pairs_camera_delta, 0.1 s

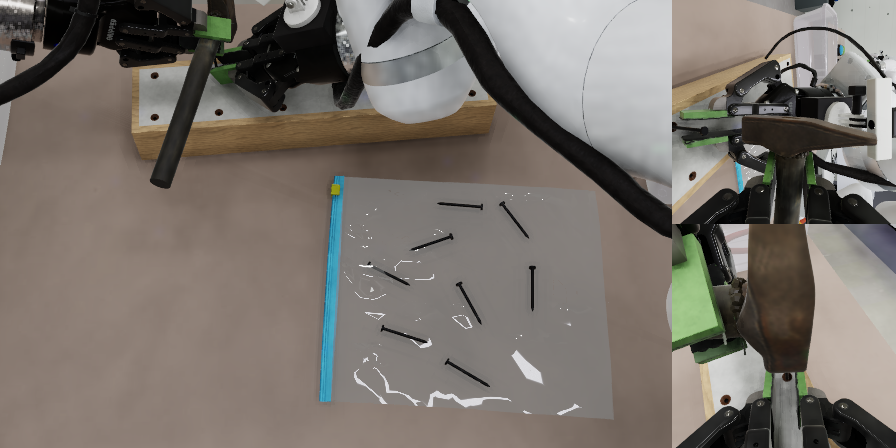R -120 -175 962, -84 5 53, 23 -87 44, 18. L -121 -187 869, 93 9 35, 36 -32 -88, 23. Camera 854, 0 -45 -89

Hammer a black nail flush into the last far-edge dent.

R: position x=+10 y=-3 z=-10 rotation rx=+0.4 ry=-0.1 rz=+0.1 grip=+1 | L: position x=+0 y=+0 z=+0 rotation rx=+0.0 ry=-0.1 rz=+0.0 grip=-23
